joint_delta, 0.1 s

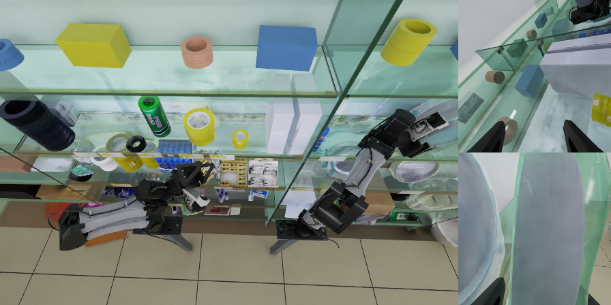R joints -41 76 70 -5 43 7, 229 -659 373, 10 -98 -16, -99 -10 1, 61. L joints -63 37 15 57 7 99, 104 71 383, 27 -79 56, 41 -43 -80, 62. Camera -198 -26 971, 52 3 -86, 4 -100 -2

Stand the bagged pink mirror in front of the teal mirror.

R499500502549504497501 L500500500500500500501
